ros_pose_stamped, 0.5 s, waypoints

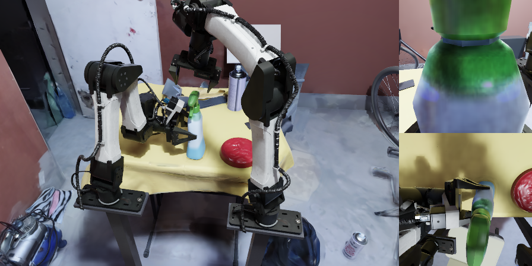R 246 17 275, 18 19 -96, 0 -98 -20, 94. L 244 11 104, -3 -100 -3, -100 3 0, 70. Camera -476 -117 721, 75 12 -66, 16 -99 0
right_pose: {position: {x: 0.2458, y: 0.0171, z: 0.2755}, orientation: {x: -0.991, y: 0.008, z: -0.089, w: 0.099}}
right_gripper: {position: 0.0936}
left_pose: {position: {x: 0.2439, y: 0.0106, z: 0.1038}, orientation: {x: 0.497, y: -0.517, z: 0.486, w: 0.500}}
left_gripper: {position: 0.0702}

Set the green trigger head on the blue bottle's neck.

right_pose: {position: {x: 0.2433, y: 0.0142, z: 0.2833}, orientation: {x: -0.990, y: 0.026, z: -0.095, w: 0.102}}
right_gripper: {position: 0.0940}
left_pose: {position: {x: 0.2455, y: 0.0108, z: 0.0979}, orientation: {x: 0.511, y: -0.509, z: 0.480, w: 0.500}}
left_gripper: {position: 0.0298}
